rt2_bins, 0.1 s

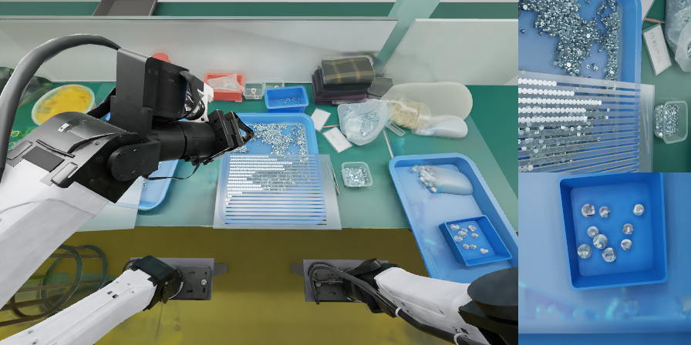R 116 -507 205, 1 -27 -96, -100 -6 0, 27. L 278 52 225, 48 -55 -68, 3 -77 64, 62. Camera 52 2 559, 41 1 -91, 1 -100 0

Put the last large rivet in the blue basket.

0 128 128 128 128 128 128 178 128 128 128 128 128 128 83
